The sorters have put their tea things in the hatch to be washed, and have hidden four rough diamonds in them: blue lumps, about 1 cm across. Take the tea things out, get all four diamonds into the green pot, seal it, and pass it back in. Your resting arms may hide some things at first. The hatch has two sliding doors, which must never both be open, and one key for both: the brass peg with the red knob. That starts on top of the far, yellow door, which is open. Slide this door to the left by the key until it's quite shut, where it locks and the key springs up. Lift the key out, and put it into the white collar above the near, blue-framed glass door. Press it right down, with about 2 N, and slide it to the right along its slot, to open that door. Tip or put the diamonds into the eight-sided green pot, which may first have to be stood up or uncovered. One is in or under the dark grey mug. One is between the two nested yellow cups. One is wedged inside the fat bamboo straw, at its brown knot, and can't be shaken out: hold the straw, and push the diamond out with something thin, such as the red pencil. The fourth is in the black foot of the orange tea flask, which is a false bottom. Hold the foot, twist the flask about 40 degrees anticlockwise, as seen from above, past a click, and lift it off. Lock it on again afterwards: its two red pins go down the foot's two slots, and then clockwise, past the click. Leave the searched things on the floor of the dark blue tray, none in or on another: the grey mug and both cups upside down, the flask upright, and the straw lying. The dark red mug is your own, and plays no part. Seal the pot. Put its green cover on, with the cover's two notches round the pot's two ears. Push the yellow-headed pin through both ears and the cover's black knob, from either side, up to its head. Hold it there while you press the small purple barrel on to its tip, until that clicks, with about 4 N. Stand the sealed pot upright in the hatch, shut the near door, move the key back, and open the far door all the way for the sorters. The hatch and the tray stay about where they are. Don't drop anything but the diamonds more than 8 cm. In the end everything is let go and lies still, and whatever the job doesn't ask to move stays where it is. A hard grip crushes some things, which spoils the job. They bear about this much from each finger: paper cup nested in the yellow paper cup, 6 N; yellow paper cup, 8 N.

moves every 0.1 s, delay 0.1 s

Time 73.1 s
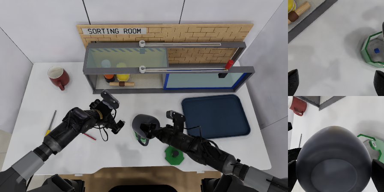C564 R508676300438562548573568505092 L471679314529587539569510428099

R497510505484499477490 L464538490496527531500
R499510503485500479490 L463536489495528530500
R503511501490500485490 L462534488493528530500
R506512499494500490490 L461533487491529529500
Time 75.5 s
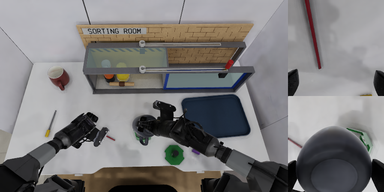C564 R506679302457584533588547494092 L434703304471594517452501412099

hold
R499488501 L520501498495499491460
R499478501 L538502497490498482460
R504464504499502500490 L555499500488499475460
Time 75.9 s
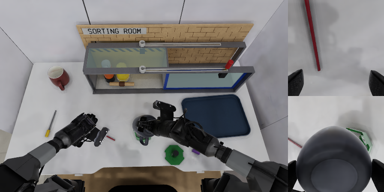C564 R506678302458584533588547494092 L436703303474596514454500411076

R509453508499505500490 L562495503488500471460
R529471524495517500490 L544494504493501480473
R546492537491528500490 L525494503497501489489
R561511543488537499490 L510496503500501496500
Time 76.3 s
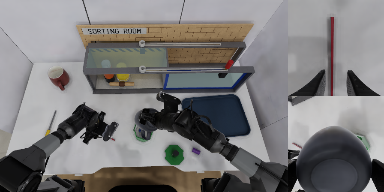C564 R511668307462585535588546484092 L452703303498600501456500410027

R566517541487539499490 L505496503
R569520537487540500490 L504496503
R572521534487540500490 L504496503
R574523529486541500490 L503497503
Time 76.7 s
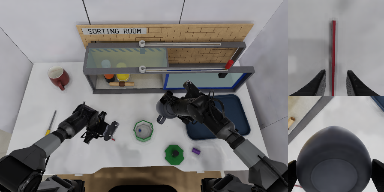C564 R532672321477590538570542442091 L453703303500600501456500410027

R575523525486541501490 L502498502
R576522522487541501490 L501499501
R577519521487541502490
R577517519488541503490
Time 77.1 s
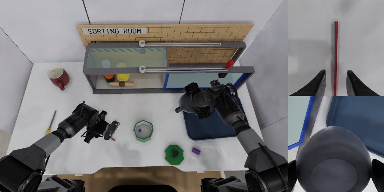C564 R557680329493595531535532412091 L453703303500600501455501411027

R578517516489541503490
R577518511489541503490
R577519507489541504490
R578519500489540504490
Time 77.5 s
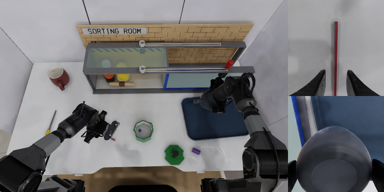C564 R583686335503598522490522403091 L453703303500600501455501411027

R578520494490539504490
R557522491489529503490
R537525491489519503490
R515522493490509503490
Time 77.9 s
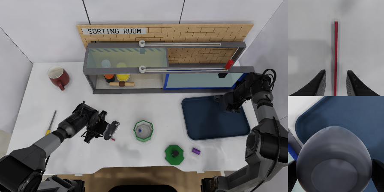C564 R607693335506599511452513413091 L453703303500600501455501411027

R504518495491504504490
R500510496494502503490
R499505496496501502490
R498505495496501502490
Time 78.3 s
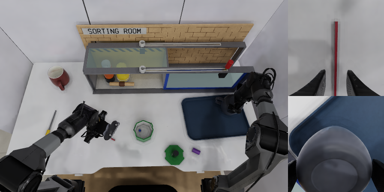C564 R609697335505600505448507415092 L453703303500600501455501411027

R498505495496501502490
R498505495496501502490
R498505495497501502490
R498505496497501502490
R499505496497501502490
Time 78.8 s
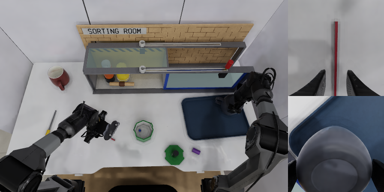C564 R609697335505600505448507415091 L453703303500600501455501411027

R499504496497501501490
R498504496
R498504496
R498504496
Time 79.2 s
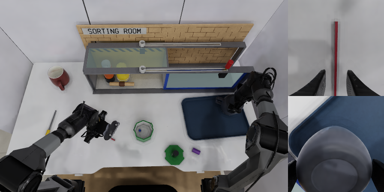C564 R609697335504600504447506415091 L453703303500600501455501411027

R498503496
R498503497
R499503497
R499504496498499501514
R499504496498499501509
R499504496498499501507
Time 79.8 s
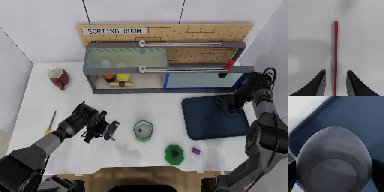C564 R609698334504600503447504415095 L453703303500600501455501411027

hold
R500487502504499499500
R499478502507499498500
R499461502512499496500
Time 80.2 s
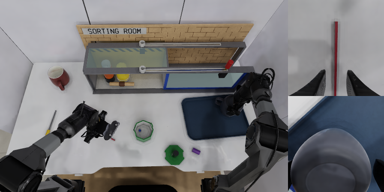C564 R609699333503600500447502415099 L453703303500600501455501411027

R500446504516499495500
R480451511518496500500
R460463518519493505500
R438482522516490512500
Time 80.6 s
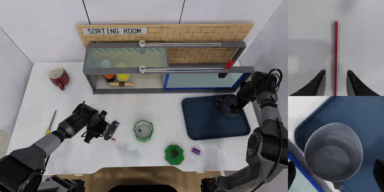C564 R606689333504599510448511416099 L453703303500600501455501411027

R426495523515489516500
R422500521514489518500
R421500518513490518500
R420497514513491518500
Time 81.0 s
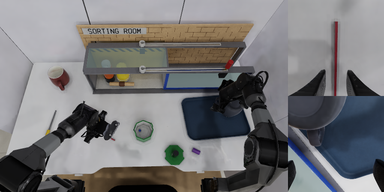C564 R586690336487598517454509412099 L453703303500600501455501411027

R420496511512493519500
R420494506511495519500
R420493502510496520500
R421493498509498519500
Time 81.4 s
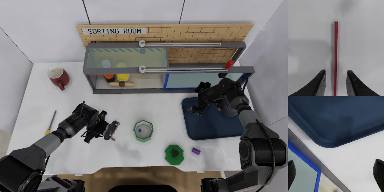C564 R556694336463591519460503408099 L453703303500600501455501411027

R422493495508499519500
R423494494507501519500
R423495494506503519500
R424498503504506517500
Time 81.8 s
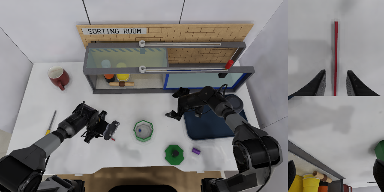C564 R530696331445581519463497407099 L453703303500600501455501411027

R424501511503507516500
R433500533506507513500
R441496554509506510500
R452493572513505508500
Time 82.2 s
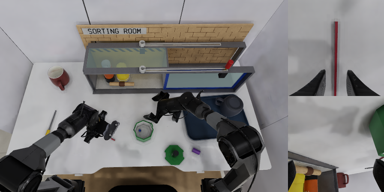C564 R509701331435573519460488409099 L453703303500600501455501411027

R460493578515504507500
R470493569514504505500
R476492557512503504500
R485488537510503503500
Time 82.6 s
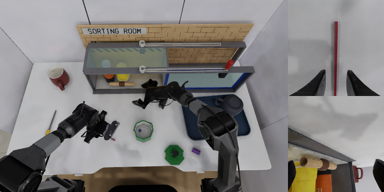C564 R495705353430566528458494409099 L453703303500600501455501411027

R492485522508502502500
R497483513507502501500
R497482512506502502500
R498481512506502502500
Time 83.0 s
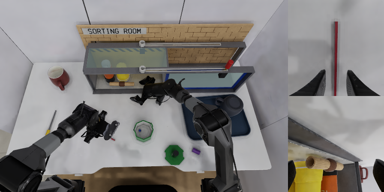C564 R493707358430565529458495409099 L453703303500600501455501411027

R498481512506502502500
R498484510505502501500
R499488507504502501500
R499491504503501501500
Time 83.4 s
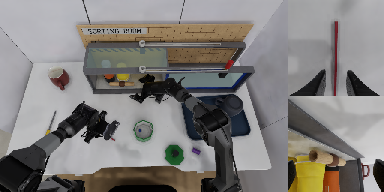C564 R492705360430563532457498410099 L453703303500600501455501411027

R500494501
R500497500
hold
hold
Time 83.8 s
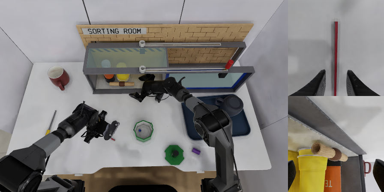C564 R492702361429562534456499410099 L453703303500600501455501411027

hold
R496505501
R491508502
R484514505
R479520506
R479522507
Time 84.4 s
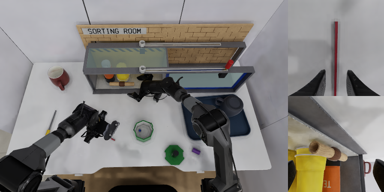C564 R489703362429562534457501410099 L453703303500600501455501411027

R481521507
R486517506
R491515505
R496511503
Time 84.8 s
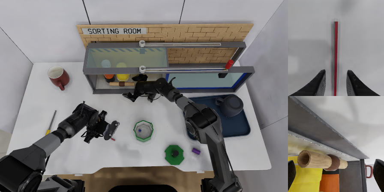C564 R483708364429561534457500410099 L453703303500600501455501411027

R499509501
R500507500
R500507500
R500507500
R500507500
R501506500
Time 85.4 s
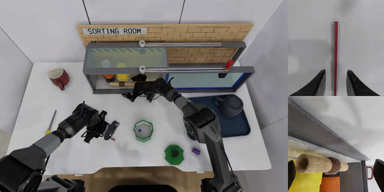C564 R482709364429561534457500410099 L453703303500600501455501411027

R500504500
hold
hold
hold
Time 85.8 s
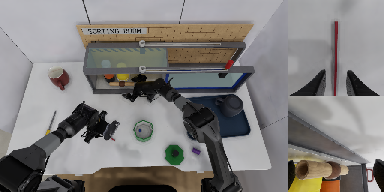C564 R482711364429562534457500410099 L453703303500600501455501411027

hold
R500500498500501500460
R500500496500501500460
R501501494500500500460
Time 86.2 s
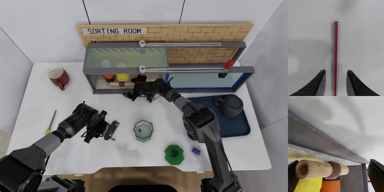C564 R482711364429562534457500410086 L453703303500600501455501411027

R501500492499500500467
R501499490499500500479
R500499490499500500492
R500499490
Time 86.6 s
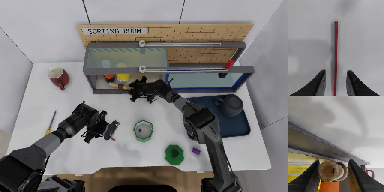C564 R482711363430563534456500410034 L453703303500600501455501411027

R501499491
R501500491
R501500491
R501499493
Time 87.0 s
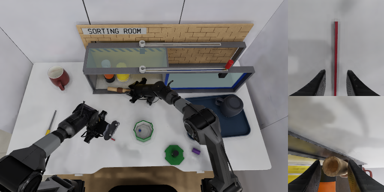C564 R482711361430563534456500410033 L453703303500600501455501411027

R501498495
R501497497
R501497497
R501497497
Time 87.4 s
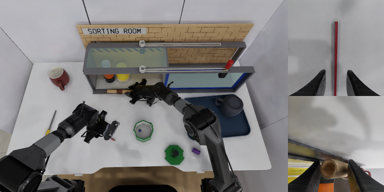C564 R482712360430563534456500410033 L453703303500600501455501411027

R501497497
R500497498
hold
hold
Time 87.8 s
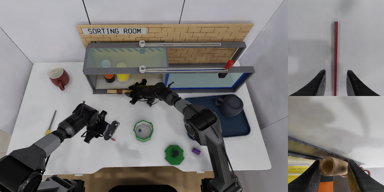C564 R482711359430563534456499410033 L453703303500600501455501411027

hold
hold
R500501499500500500477
R500501498500500500477
R499501497500500500487
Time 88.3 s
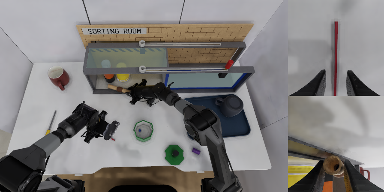C564 R482711359430563534456499410022 L453703303500600501455501411027

R499502497500500500491
R499502497500500500491
R499502497500500500491
R499501498
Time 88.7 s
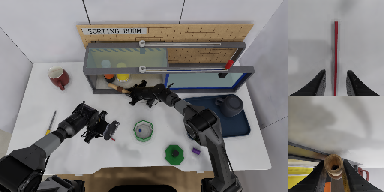C564 R482712358430563534456499410020 L453703303500600501455501411027

hold
R500496498
R501491497
R501485488
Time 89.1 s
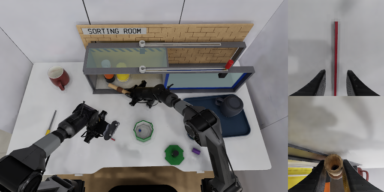C564 R482711357430563534456500410020 L453703303500600501455501411027

R501481479
R502486470500488499490
R503491466501476499490
R510499465501464499490
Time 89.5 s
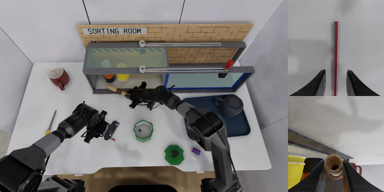C564 R481706351428563531461500408020 L453703303500600501455501411027

R520506467501458498490
R522513476500465499490
R519520483500473499490
R512522490499484499490
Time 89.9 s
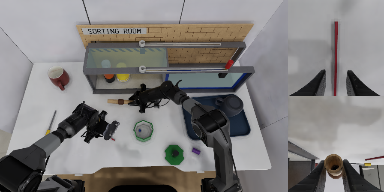C564 R486707341422563502498500400020 L453703303500600501455501411027

R506520495500492499490
R502512499500496500490
R502507501
R501504501
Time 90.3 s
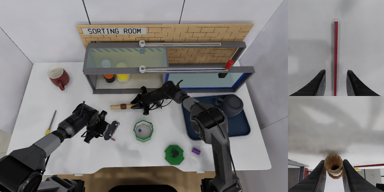C564 R488712339423563494508501400020 L453703303500600501455501411027

R501503500
R500502500
hold
hold
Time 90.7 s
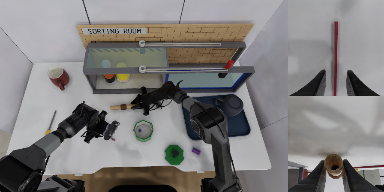C564 R488712339423563494509501400020 L453703303500600501455501411027

hold
hold
hold
hold
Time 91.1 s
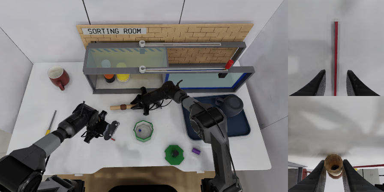C564 R488712339422563493510500400020 L453703303500600501455501411027

hold
R501501501500501500517 L500506500
R501501501500501500517 L500512501
R501501501500500499512 L499523500
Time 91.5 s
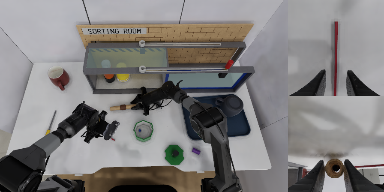C564 R488712339422562493509500400029 L453703303501600502455502411027

L498532499498501500500
R500500500501500495500 L497533497
R501501500502499490500 L497530497
R501502501502499484500 L498523497
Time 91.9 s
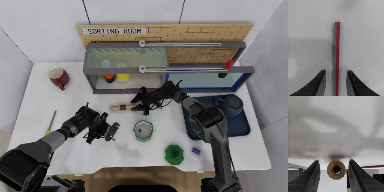C564 R488713339424564493509499400035 L453711304501600502455502411027

R500501500503499481500 L499518497
R500501500504499480500 L498512496
R500501500504499479500 L498508496
R501502500503499480500 L498506495
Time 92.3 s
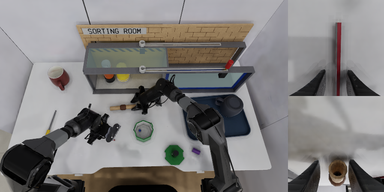C564 R488714339437577493511500401035 L454715304501600502454503411027

R502502499502499482500 L498506495
R502503498501500488500 L498506495
R501503498500500493500 L498506495
R500502498500500497500 L498504496
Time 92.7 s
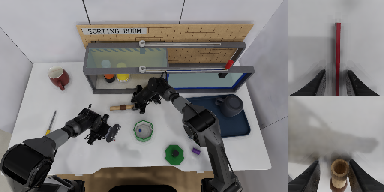C564 R489714340451587495511500401035 L453715304501600501454502411027

R500501498 L498502498
R500501498
R500501498
R499501498
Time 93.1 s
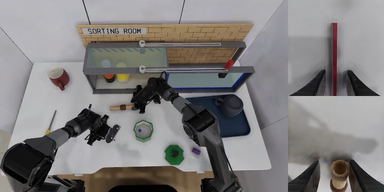C564 R489714340452587495511500401035 L453716303501600500454501411027

R499501498
R499500498
hold
hold
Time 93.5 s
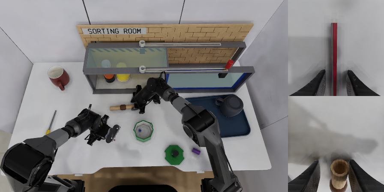C564 R489714340452588495512501401035 L453716303501600500454501411027

hold
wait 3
R500500497500501500475 L500501500500500501473
R499500495500503500475 L500501500500500501473
R499500495500503500486 L499501499500500501487
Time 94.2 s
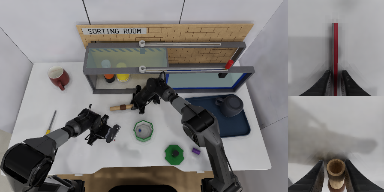C564 R488714339453588494512500401022 L453716304501600501454502411010

R500500497500502500491 L499501499500500501495
R500500499500501500491 L499501499500500501495
R500500500501501500491 L499501499500500501495
R501489500
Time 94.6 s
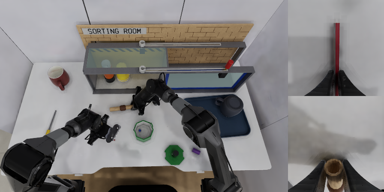C564 R488714338453588495511499401020 L453716304502600501455502411006

R501479500
R503468501512492500490
R505459502523484499490
R506458502532477499490
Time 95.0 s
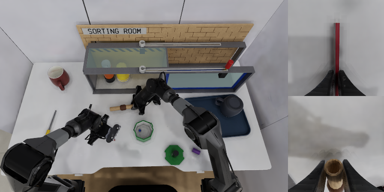C564 R489709337454589497514504401020 L453716304501600502455502411006

R507463502536474498490
R508467501537473497490 L499500500
R509468500537473496490
R509467499537473495490
